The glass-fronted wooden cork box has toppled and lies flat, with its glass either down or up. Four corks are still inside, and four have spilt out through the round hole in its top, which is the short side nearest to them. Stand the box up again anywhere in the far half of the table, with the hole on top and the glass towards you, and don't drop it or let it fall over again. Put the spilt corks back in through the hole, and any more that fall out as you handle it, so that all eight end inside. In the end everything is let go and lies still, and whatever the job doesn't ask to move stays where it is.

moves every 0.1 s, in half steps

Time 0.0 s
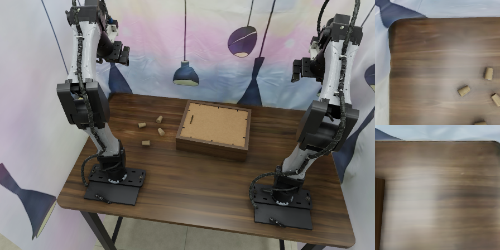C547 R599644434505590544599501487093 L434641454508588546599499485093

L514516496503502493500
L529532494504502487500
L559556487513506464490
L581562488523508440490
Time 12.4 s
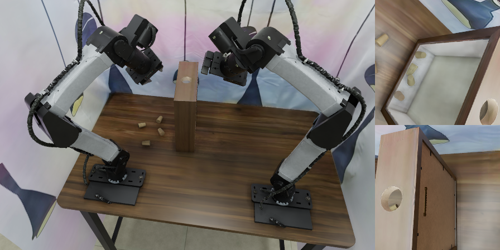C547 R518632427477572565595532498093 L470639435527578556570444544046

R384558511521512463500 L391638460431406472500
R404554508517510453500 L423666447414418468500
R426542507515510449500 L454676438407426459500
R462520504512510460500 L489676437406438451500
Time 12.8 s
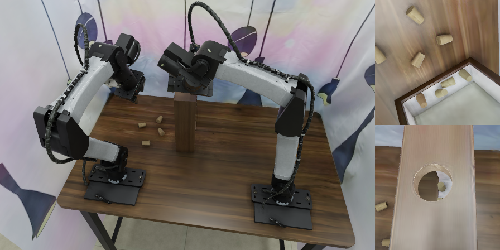C547 R498644427493573568599511499093 L455664431518593533529463588046

R482506503512508470500 L511672440409444443500
R508496501511508480500 L527650451428460448500
R516488502510506486500 L535632462447472455500
R518488501509506491500 L533596475469486470500
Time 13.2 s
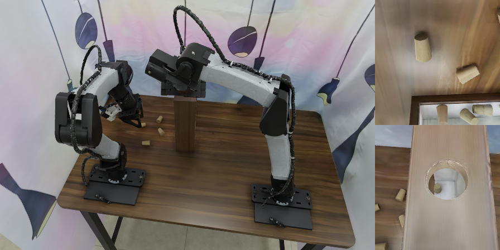C547 R496646427499572569600503497093 L456689427535594504502495600046

R514488502507504491500 L524568482487492482500
R510490502507504493500 L512538486493496491500
R509492503507502493500 L505522481493498495500
R507496503505502493500 L502514475490498498500
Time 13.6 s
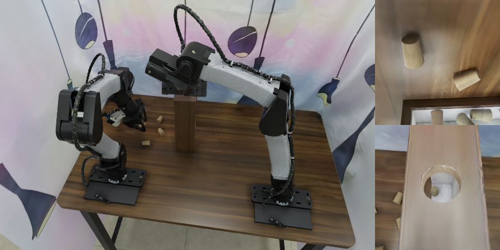C547 R497644427501571570600502496093 L458693429540592507500493600046

R504500501503502495500 L502514469488498498500
L499514464484498498500
L498516462484500498500
L499512466486500500500
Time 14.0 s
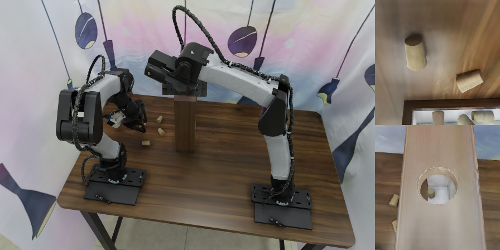C547 R497644427503570571600500495093 L458695427540591505499495600046

L500506474490500499500
L500502484494500501500
L501500492
L499498496
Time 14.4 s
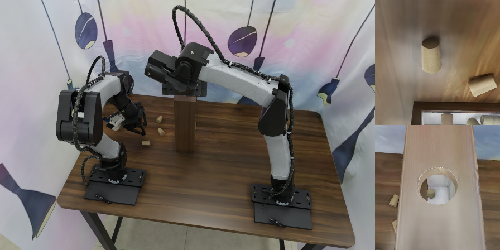C547 R497644427503570571600500495093 L458695425540591501499499600046

hold
hold
hold
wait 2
R503502518 L500522500
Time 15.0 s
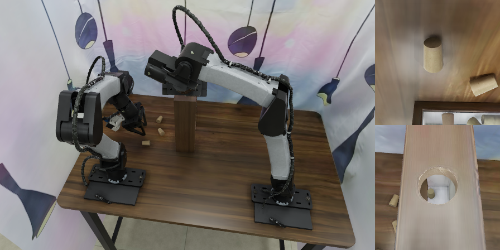C547 R497644427503570571600500495093 L458695424540591501499499600046

R503504536 L499542496
R506508552492498499500 L497568496500502500500
R507514564484498500500 L499580504
R501530561472498500500 L500578514506504499500
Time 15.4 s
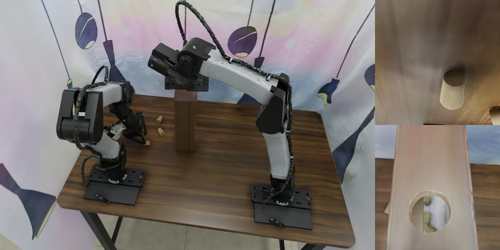C547 R499645435505572569600500493093 L458706420540592497499504600046

R493542550464496503500 L501570522510504499500
R491556536460492502500 L502550528514504498500
R496566525460492500500 L502538528514504498500
R498556516470492500500 L502522526512504498500
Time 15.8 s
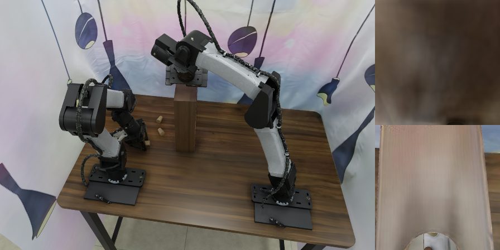C547 R499652442505581558600499492093 L458714421540592498499503600046

R496546511480492501500 L501512522510504499500
R495528505488492502500 L500508514506502501500
R494518501492494503500 L499508508
R494508503495496505500 L499506506
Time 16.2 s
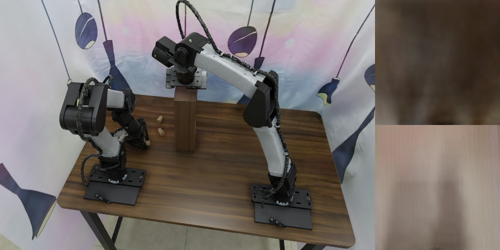C547 R499656443505584554600498493093 L458715423541591500499500600046

R496504503495496505500 L497506505
R498504502495496505500 L497506505
R501504504497496505500 L498506502
R500502502 L498506500
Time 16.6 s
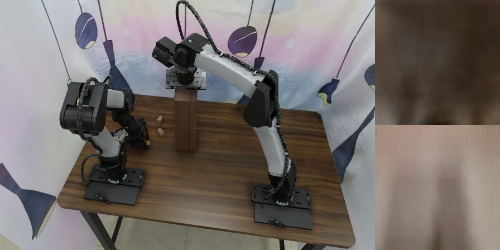C547 R498658443505585552600498494093 L459715423541591501499499600046

R500496500 L498506500
R500486498501498504460 L496506499500502502460
R502484498501500504460 L496504501500502502460
R504486499502500502460 L495504497498502502474
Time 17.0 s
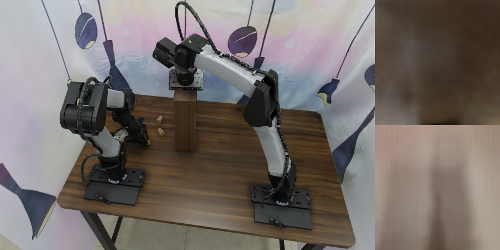C547 R498659443504586551600498495073 L459715424542591502499499600018

R502486498503500504460 L497506494498502502483
R502486498503500504460 L495504495498502502483
R502486500503500504460 L495504495498502502483
R501468506509502507490 L497490494
R500450512516502512490 L497476494
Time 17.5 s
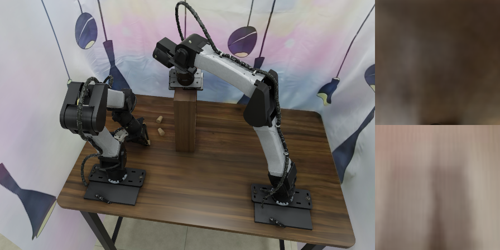C547 R498659443504586551600498495073 L459715424542591501500499600018

R500420516523504517490 L497458494
R501390522529506520490 L498440498
R512382527532488522490 L499430504
R522386537533472519490 L500430500
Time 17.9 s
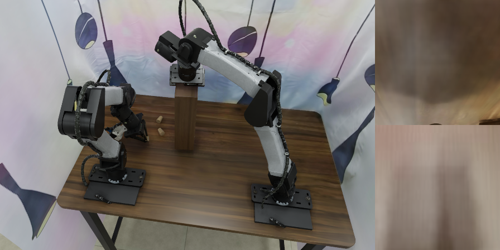C547 R499653442498586552600502499073 L458708424541591502500498600018

R533408544535452515490 L499432494
R539416545534438513490 L499432492
R531418548539428514490 L499432492
R516412550541420518490 L499432492
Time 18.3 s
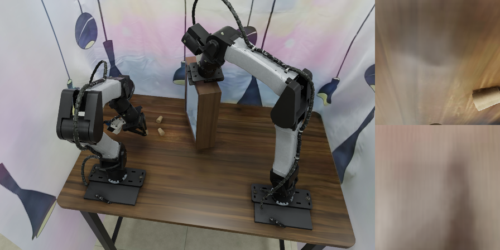C547 R512652444487587547596500526073 L458699424540591501500499600018

R499410551544414522490 L501436490
R492410552544412522490 L501440492
R491414548544410522490 L499456492
R494418541541408520490 L499472492
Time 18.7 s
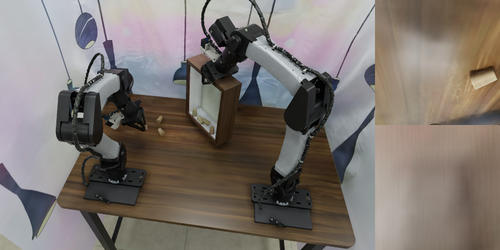C547 R520651447469587539580501560073 L458693424540592500500500600018

R499426535539406520490 L499482492
R504432528537404519490 L499482496
R507438517533404517490 L500482500
R506444511529402518490 L500482500
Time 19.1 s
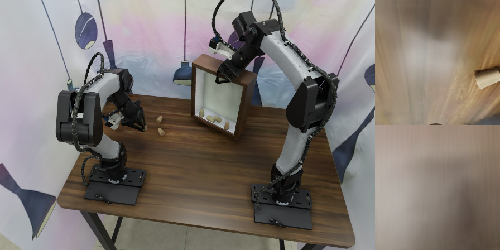C547 R530650449457586527553499585073 L458692423540592499500501600018

R496448511525410519490 L500486502
R488458512521418521490 L500490502
R475472508518436524490 L500496502
R468480503514452524490
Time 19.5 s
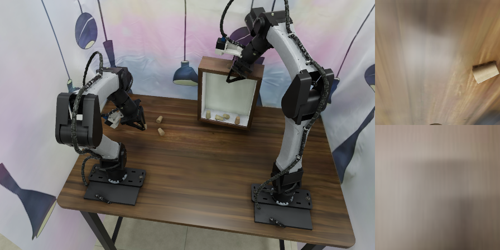C547 R535650450452586515524496597073 L458690423540591500501499600018

R462488502510466525490
R458494504508478527490
R461504510504486524490
R467508511499490520490
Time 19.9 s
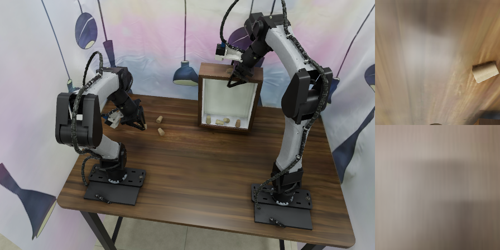C547 R535654448451587510516498599073 L458690423540591500501499600018

R473498512500494516490
R476502514498496514490
R480510513496496511490
R482516513493498509490
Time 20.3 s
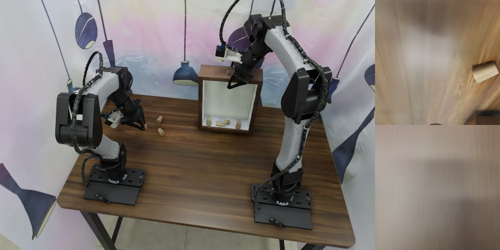C547 R535656448452587508515499599073 L458690423540591500501499600018

R481514511495498509490
R481506509496498511490
R479498509498498512490
R477494509500498514490
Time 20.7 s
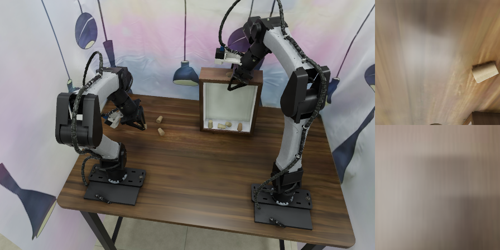C547 R536658448454588507515501599073 L458690423540592500500499600018

R477494509500498514490
R477494509500498514490
R477494509500498514490
R479494509500498514490
R481494507500498512490
R484492504499498510490
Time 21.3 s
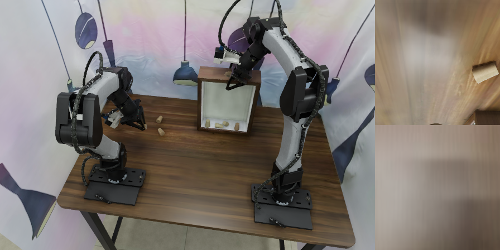C547 R534658450451587506514501599073 L458690423540592500500499600018

R490492499499498508490
R493490497
R495490497
R497490496
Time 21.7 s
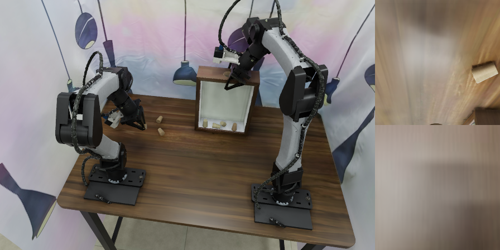C547 R533658450449586505514502599073 L458690423540591500500499600018

R500492498
R500492498
R502492498
R502492498
R500500500 L502476500504504499490
R500510500 L504450499506508501490
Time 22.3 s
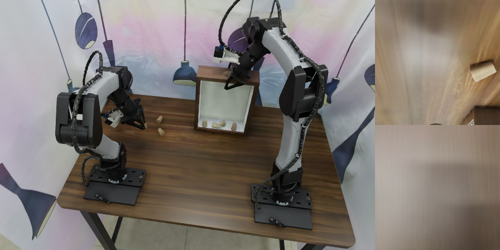C547 R533658449448585505514502599073 L458689424540591502501498600018

R500516500 L516420500525530502490
R500524500 L527404492539552506490
R500526500 L532406485552570510490
R504526497 L528414488559576515490
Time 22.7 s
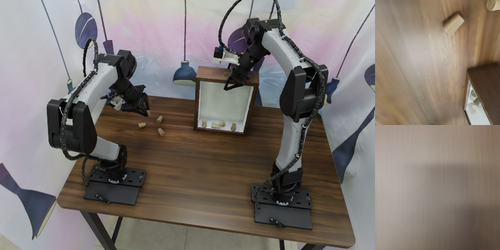C547 R532659450448585506514502599073 L464673426542590513525475593018

R504526499500500498520 L528420496561578519490
R502526500500500498520 L529422504566580521490
R502508502500500498518 L536416513570580522490
R516506498494502487500 L543412520574578521490
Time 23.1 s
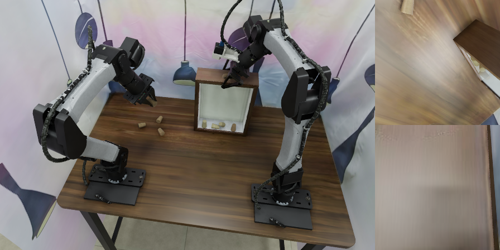C547 R529653450440579510512497599091 L471659425544587523562453563018

R522518483489504479500 L554408524578578521490
R524534468484506476500 L563404531580578518490
R535540464482506476500 L574406537582576518490
R546530467484508476500 L583406542585576516490
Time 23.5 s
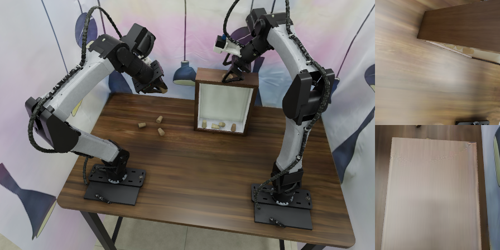C547 R529646449438577513512493599091 L481645426550580533582444512018

R551520474489508479500 L593412543587576511490
R554510482495506482500 L600414544588576509490
R562506483496512484500 L608418545592578505490
R564506478494518485500 L616420543595580502490
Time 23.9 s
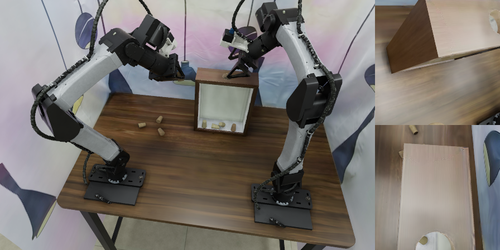C547 R533638447435574519515488598091 L496636430561570538579453460018

R576510466492544489500 L620434543597580500490
R589516458493570493500 L621442539597582498490
R606530452489592494500 L615464537589576497490
R618534464486608490500 L610488534579570500490
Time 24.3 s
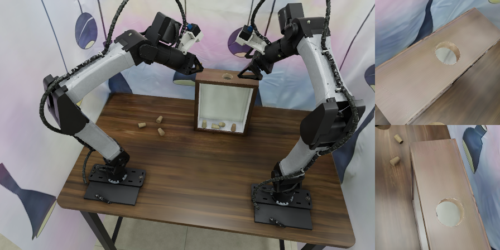C547 R543629435437567540540484590091 L511633436573558537557479421018

R633550482478618485500 L589506527559552501490
R648570492467624485500 L570510520541538502490
R665594496455628484500 L544498510528524498490
R674608490449628483500 L529486504519514493490
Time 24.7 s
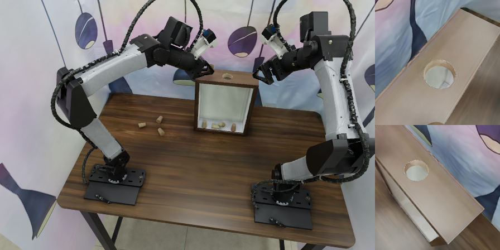C547 R560627429460566563579491560091 L519637440576556533543495410018

R676624486441626486500 L520482499515510492490
R675636480434622490500 L518484497511508492490
R661638480434608494500 L516486498509506493490
R646636478437594495500 L516486498509506493490
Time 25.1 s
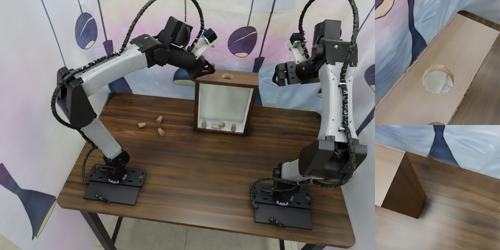C547 R580637428488577563599504515091 L520636440577555533541497409018

R620620478445568494500 L514488498507504493490
R600606477452550491500 L508492499505502495490
R571586477460532488500 L504496499
R553578478463522485500
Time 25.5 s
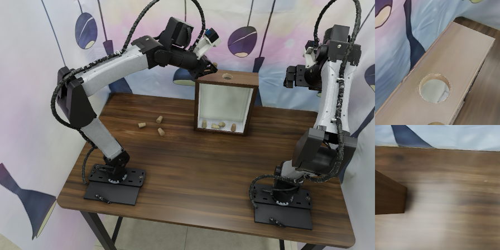C547 R589642427496582557600508496091 L522635439579552533539499408018

R543572479465516485500
R541572480465516485500 L498496498
R542572482465516485500 L498498498
R542572482465516485500
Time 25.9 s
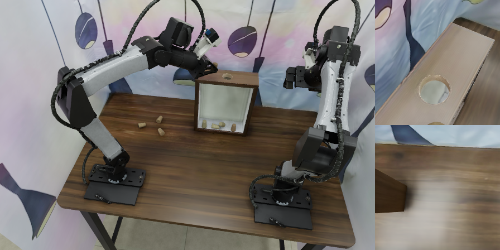C547 R590645427496584555599509495091 L522635439579552533539499408018

R542562482470516486500 L496498501
R536542483478514485500 L496498501
R532520485487510484500 L496498501
R527508490492508485500
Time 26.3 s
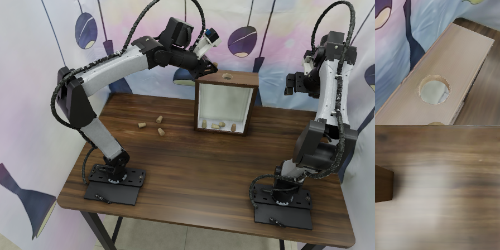C547 R592651425500589546599505490091 L522635439579552533539499408018

R519504493494506489500
R514502496497504492500
R508500499
hold
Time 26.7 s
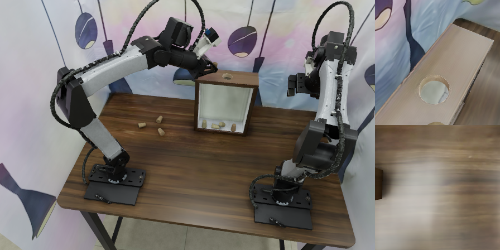C547 R595651424504589544599501488091 L522635439579551533539499408018

hold
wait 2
L513502506
L526502514
L551512529
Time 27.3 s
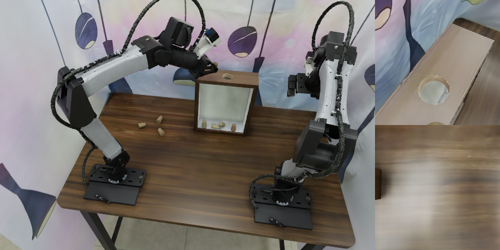C547 R595651424505590544599501488091 L523635440579552533539499408018

L575520539498498500490
L577532541
L571532540
L547526527501496494490
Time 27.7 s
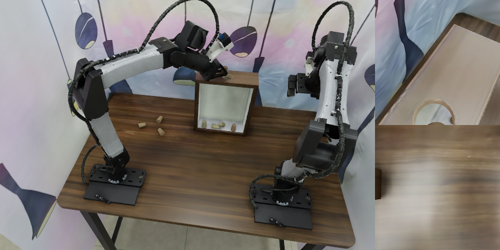C547 R595651424505590544599501488091 L532642444577555531539499408018

L531522520503496491490
L520520511503498491490
L516526510
L513512508
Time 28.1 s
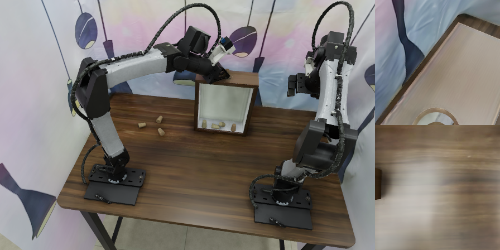C547 R595651424505590544599501488091 L534646445578554532539499408018

L513502508501498494490
L511500506
L509504505
L509506505
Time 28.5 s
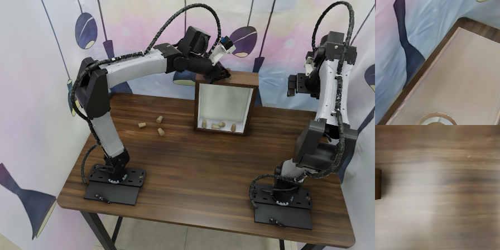C547 R595651424505590544599501488091 L534645446579552533539499408018

L509506503
L509504503
L507506503
L505508503
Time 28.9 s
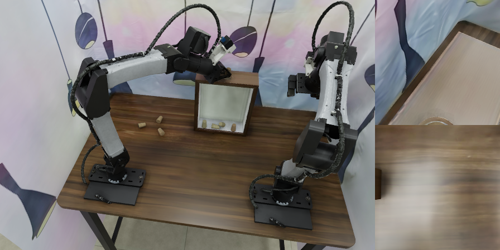C547 R595651424505590544599501488091 L535645446579551533540498408018

L502510502
L502510502
L500506500
hold
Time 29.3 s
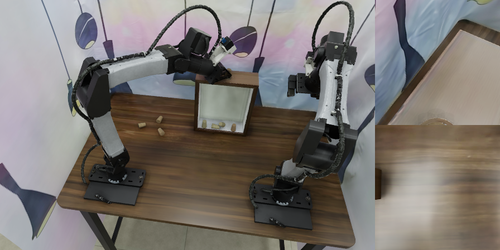C547 R595651424505590544599501488091 L536646446579551533540498408018

hold
hold
L500500500500500500518
L500500500500500500518
L500500500500500500515
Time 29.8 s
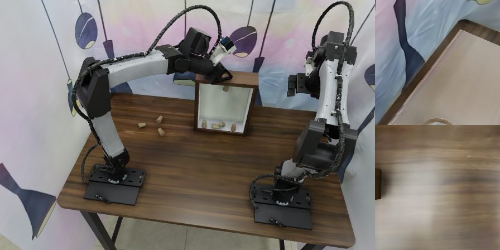C547 R595651424505590544599501488091 L536646446579552533540498408034

hold
hold
hold
L489478496
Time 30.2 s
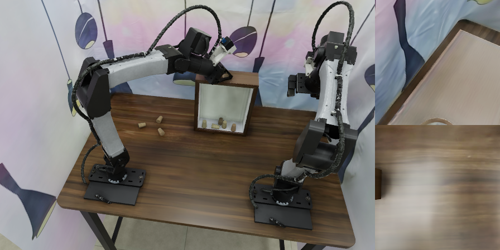C547 R595651424505590544599501488091 L535646446579552533540498408034

L480458491
L445438486488488502500
L410416481480476499500
L365426476462456500500
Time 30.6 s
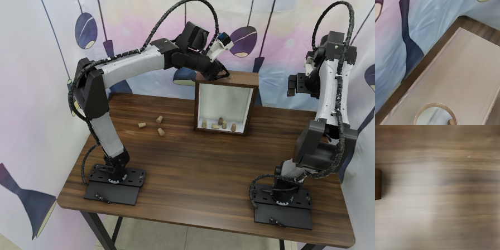C547 R595651424505590544599501488091 L530640444576555534545493411034

L330444475446438502500
L316492475433426510506
L318534473422422518506
L328582469415420527506
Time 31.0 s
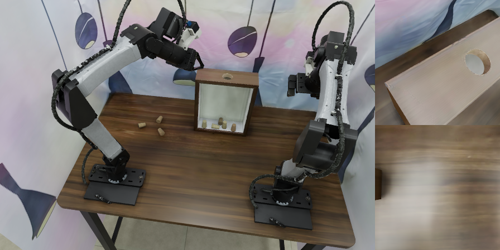C547 R595651424505590544599501488091 L505636443562567541572472437041

L335606468411420529500
L353624465408422532500
L367636465406424532500
L393658463398428531500
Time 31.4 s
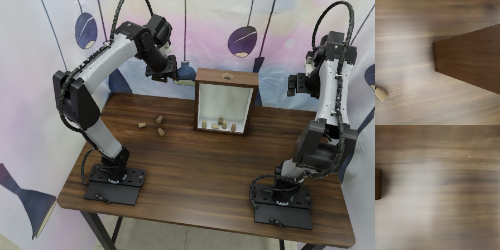C547 R595651424505590544599501488091 L484654443536589527593467485043

L413668460391428530500
L437662459388430525500
L454650460390432520500
L472628464409442514500
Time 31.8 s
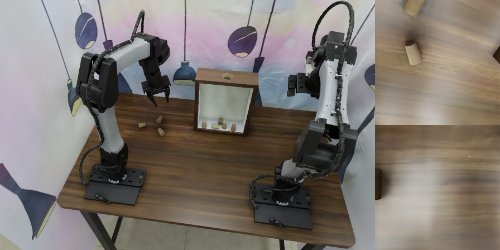C547 R595651424505590544599501488091 L474682443519597486594487532043

L485610464427454509500
L495574464454470503500
L498550476474482500500
L499522480486490498500
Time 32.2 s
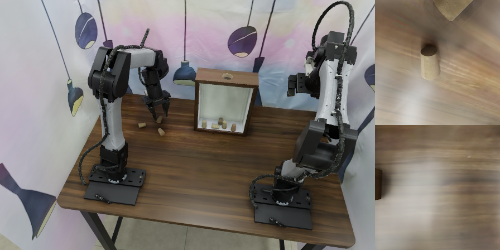C547 R595651424505589544599501488091 L473696440519593468588498547043

L498506484490494498500
L495498482488494500500
L493496479486494500500
L493496477486496502500
